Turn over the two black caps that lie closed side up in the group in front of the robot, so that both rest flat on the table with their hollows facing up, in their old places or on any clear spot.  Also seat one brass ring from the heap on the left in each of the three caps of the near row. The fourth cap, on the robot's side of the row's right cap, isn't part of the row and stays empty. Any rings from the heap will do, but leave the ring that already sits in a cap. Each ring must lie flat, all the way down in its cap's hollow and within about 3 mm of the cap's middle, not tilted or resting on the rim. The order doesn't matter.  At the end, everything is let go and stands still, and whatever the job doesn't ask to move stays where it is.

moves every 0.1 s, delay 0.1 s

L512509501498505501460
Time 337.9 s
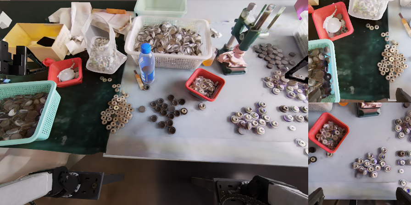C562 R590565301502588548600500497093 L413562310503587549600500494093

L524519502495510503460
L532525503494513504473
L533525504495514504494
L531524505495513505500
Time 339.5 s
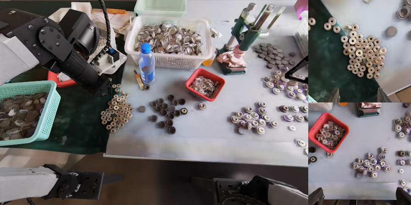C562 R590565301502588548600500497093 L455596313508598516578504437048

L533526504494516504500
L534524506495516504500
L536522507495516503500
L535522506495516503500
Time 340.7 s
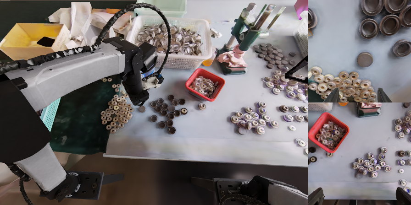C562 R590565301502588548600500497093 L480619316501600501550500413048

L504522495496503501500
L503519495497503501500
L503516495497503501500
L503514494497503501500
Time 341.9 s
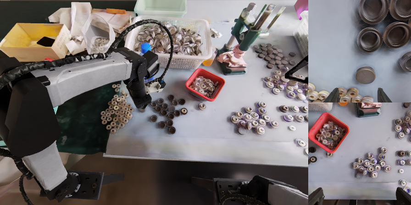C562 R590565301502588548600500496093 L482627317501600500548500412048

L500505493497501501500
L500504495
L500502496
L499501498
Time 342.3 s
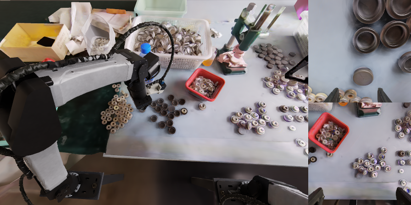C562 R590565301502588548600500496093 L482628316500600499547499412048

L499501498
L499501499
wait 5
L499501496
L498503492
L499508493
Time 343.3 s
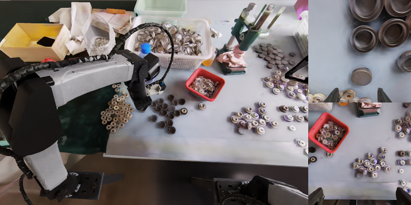C562 R590565301502588548600500496093 L481630314499600496546497411048

L502507498
L505502505504500497500
L506502507504499497500
L506502507504499497500
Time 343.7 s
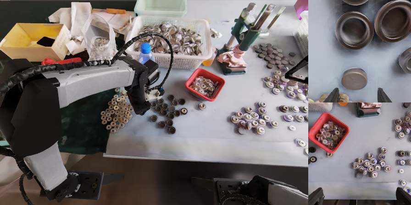C562 R590565301502588548600500496093 L480633312498600495546497411048

L505505505503499498500
L504505504502499498500
L504506504
L504508504
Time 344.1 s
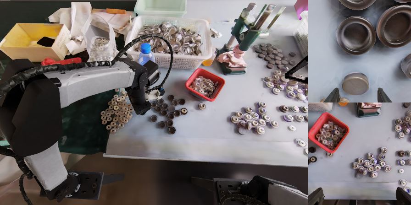C562 R590565301502588548600500496093 L480635312499600496546497411048

L503507504
L503505504
L503502504
L503501504
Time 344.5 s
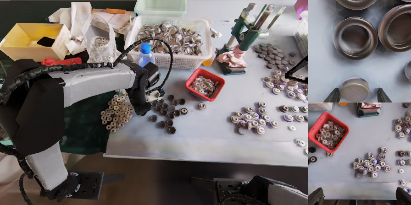C562 R590565301502588548600500496093 L480636312498600496546497411048

L503501503
L503501503
L503501503
L503501503
L503501503
R489506500498498506467 L502501503502500499475
R478513500497497513467 L503501503502500499475
R468519499495495519482 L503501503502500499486
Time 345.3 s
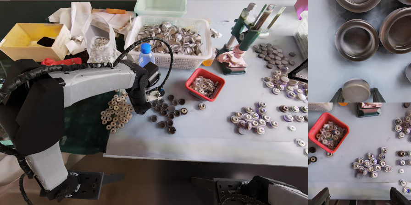C562 R589566301499588548600503497062 L481636313499600497546498411029

R461522499495494522500 L502500501501500499494
R458519500496494524500 L501488501501500499494
R457517501496494524500 L501476500500500499494
R457514501497495525500 L503469500502502492504
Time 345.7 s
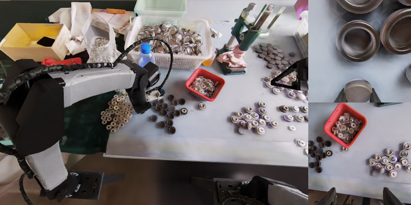C562 R578574301479589541597522501061 L481636313499600496546497411029

R457514500497495525500 L505461502505504484500
R457514500497495526500 L506457502508505478500
R457512500497494526500 L507457503509506474500
R456510500498494526500 L510461505509507473500
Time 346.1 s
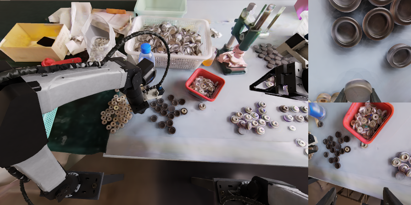C562 R567581301458584534590543503061 L481628310513599498543492410029

R456510500498494526500 L514465505510508472500
R457510499498495526500 L516467503510509471500
R458509500498495526500 L517466503511509470500
R458507500498495526500 L519464504512508470500
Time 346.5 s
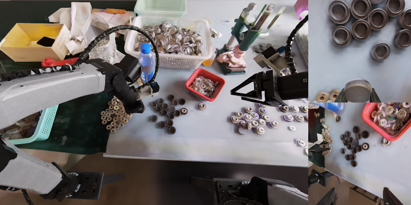C562 R555587300440575528578562504061 L482623308536593500536486408029

R457506501498494526500 L520463504512508469500
R458506501498494526500 L521464503512509469500
R459507501497494527500 L521464503513509469500
R460508502496495527500 L521465503513509469500
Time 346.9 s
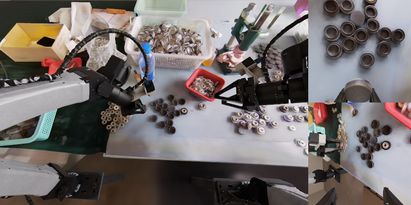C562 R543592300424561523563577506061 L486619305559581501527482405029

R460508502496494527500 L520464503514508468500
R460506502497494527500 L520463503514508468500
R461505503497494527500 L519462504515508468500
R462505503497494527500 L519461504515508467500
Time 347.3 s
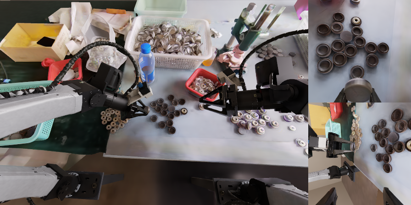C562 R532599299411543516544590503061 L489617302577564500516480403029

R462503504497494527500 L518462505515507467500
R462502504498494527500 L516462505515507467500
R463499505500493527500 L515461506516507467500
R464496506501493527500 L513464506516507467500
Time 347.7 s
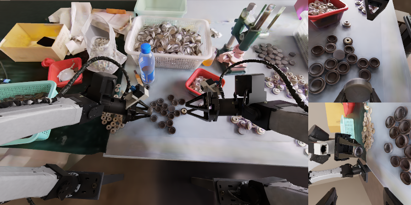C562 R521606299404524511524597495061 L493613301591541499507483402029

R462495505502493528500 L510468506515507468500
R456492501503494523500 L508468506516507469500
R453488497504494519500 L506464508517507471500
R455484494505495515500 L504463507518506474500
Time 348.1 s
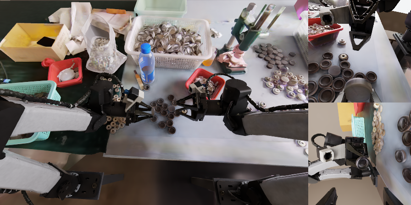C562 R511609301401509506509599492061 L496614300598517496498484401029

R462481497506498511500 L501463506516504481500
R475478503507502508500 L499467504514502487500
R481481508507503505500 L498471504512500491500
R485490508504503503500 L498479504510500494500
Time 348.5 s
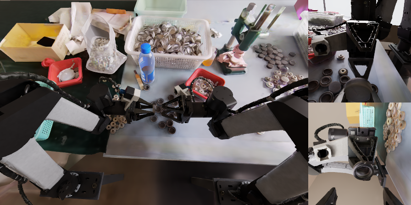C562 R500605299400501503501600496061 L497609301600504493493492401029

R488496505502502502500 L497485505507499496500
R489499504 L497488505506499497500
R490500504 L498490505505499498500
R489498504 L499492503504499498500
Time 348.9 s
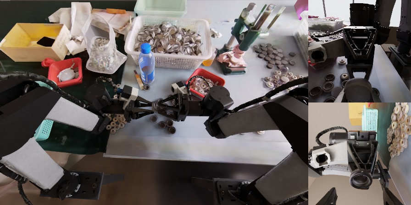C562 R497605300400500503500600496061 L496607301600502493493495400029

R489498504 L500494502503499499500
R490499503 L500495502
R493500503 L500496502
R496500503 L500497502
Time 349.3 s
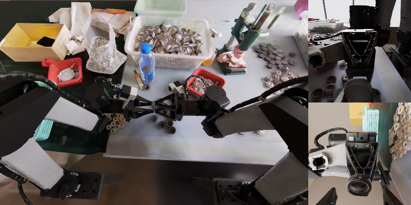C562 R494605300400500503500600497061 L496605302600501493493498400029

R497500503 L501498502
R497500503 L501500502
R498500503 L501501502
R498500502 L500501501
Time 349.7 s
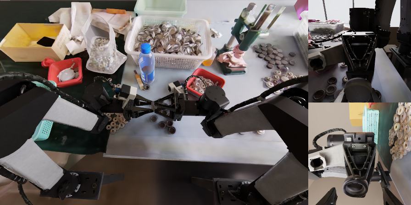C562 R494605300400500504500600497061 L496605302600501493493498400029

R498500501 L500501501
hold
hold
hold
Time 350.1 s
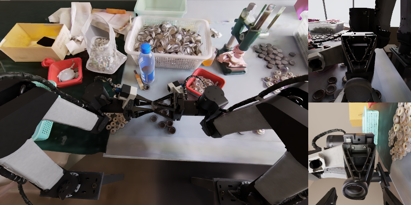C562 R494605301400500504500600498061 L496605302600501493493498400029

hold
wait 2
R498498501
R495496501
R495496501
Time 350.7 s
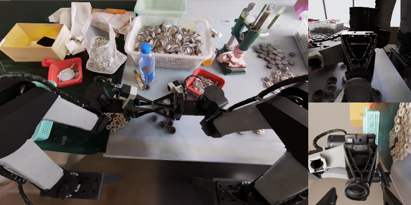C562 R493604301400499504499600499061 L496605302600501493493498400029

R497498500
R500500500499501499463
R500500500499501499463
R500500500499501499480
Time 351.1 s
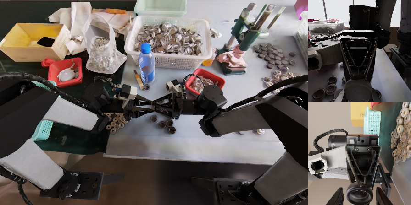C562 R492604301400499504499600499030 L496605302600501493493498400029

R500499500499500499494
R500499500499500499494
R500500500499500499494
R500500500499500499504
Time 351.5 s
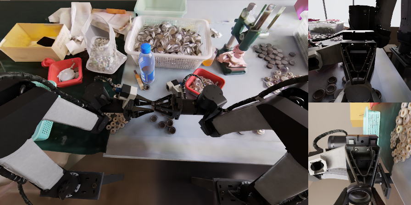C562 R492604301400500504500600498029 L496605302600501493493498400029

hold
hold
hold
hold
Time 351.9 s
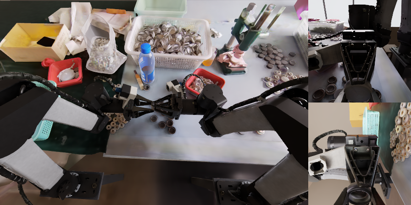C562 R492604301400500505500600498029 L496605302600501493493498400029

hold
L500500500500500500523
L500500500501500500523
L500500500500500500515
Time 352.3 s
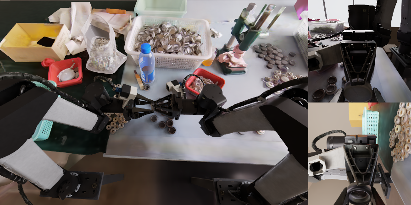C562 R492604301400501505501600496029 L496605302600501493493498400051

R500497499
R500497500
R500497500
R500497499 L494500500
R500497500 L488500500
R505501499503499496500 L474500500
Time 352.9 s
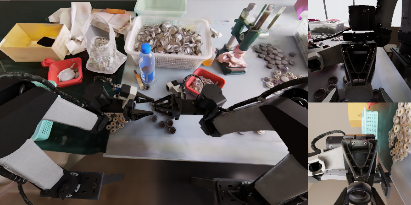C562 R492604301400501505501600496029 L495605303600501495495498400051

R509505498504497489500 L464501496
R511507498504497487500 L464503492499504500500
R515514497504495482500 L470501489499505500500
R518524496502494477500 L475500487499507500500
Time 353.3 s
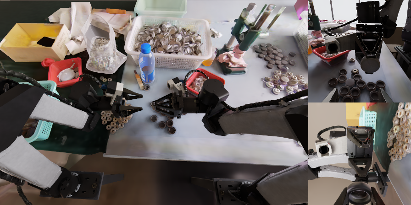C562 R494602301400509504509600504029 L483604306600500499499499400051

R521531493501493473500 L484500486499506500500
R523532489500492472500 L492501487499506500500
R525535485499492471500 L499503487498505500500
R527537484499493470500 L500504489497504501500
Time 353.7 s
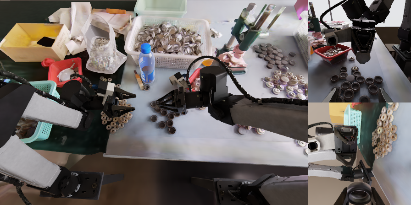C562 R498606303405531500531594510029 L479603305600500497497501400051

R529535483499493469500 L500504490497503501500
R529531484500493470500 L500505491496503501500
R530527485501492470500 L500505493496503501500
R530526485501492470500 L500505496497502500500
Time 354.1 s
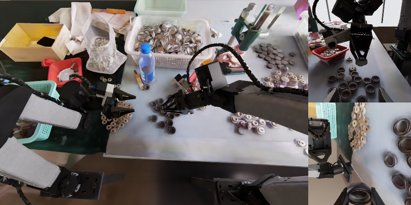C562 R505613301417556497555582515029 L479603304600500495495500400051

R530525485501492470500 L501504498
R531526485500493470500 L501503499
R530527484500493470500 L500503500
R530526484500492470500
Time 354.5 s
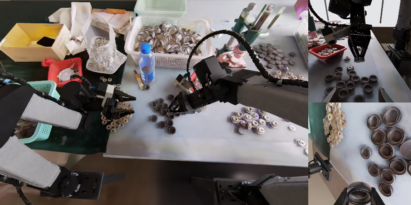C562 R512617300434575498573564523029 L479604303600500494494499400051

R530525486500492470500
R530525487499493470500
R531526488499493470500
R532526487499494470500
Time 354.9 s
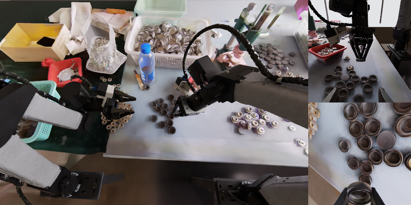C562 R518622299455590499585543530029 L479604303600500494494498400051

R532524488499494469500
R532522489499494469500
R532521490500494469500
R534521489500494469500
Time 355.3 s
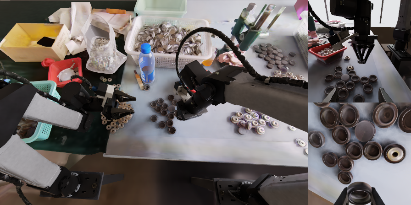C562 R524626298479598502591519536029 L479604303600500494494499400051

R529523489498495476500
R522524491496497483500
R518524491495498489500
R514523490494499492500
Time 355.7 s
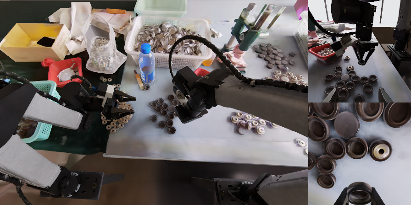C562 R529630298494600504592504539029 L479604303600500494494499400051

R513520489494499493500
R511519489494499494500
R511519489494499494500
R511521488494499494500
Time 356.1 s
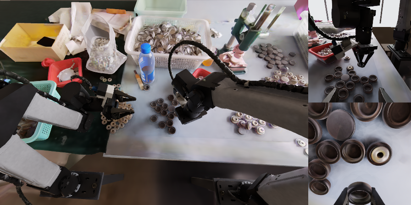C562 R529633298494600505592503539029 L479604303600500494494498400051

R511522488494499494500
R511519488494499494500
R510515488494499495500
R510512488494499495500
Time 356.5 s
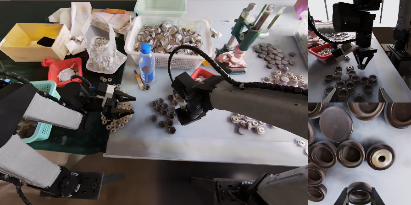C562 R529636298495600505592503539029 L479604303600500494494498400051

R511512487493499494500
R511511487493499494500
R511511487493499494500
R510510488494499495500
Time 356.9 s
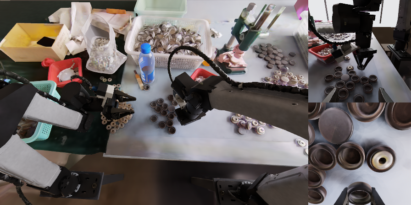C562 R530637298496600503592503539029 L479604303600500494494498400051

R508506490495499496500
R506503494497499497500
R503501497
hold
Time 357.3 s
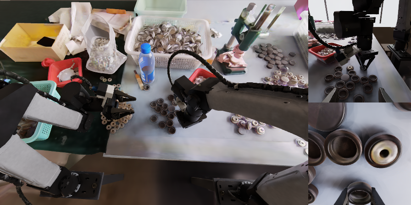C562 R532639295500600499592501540029 L479604303600500494494498400051

hold
hold
hold
R499499501500500501514
R499499501500500501508
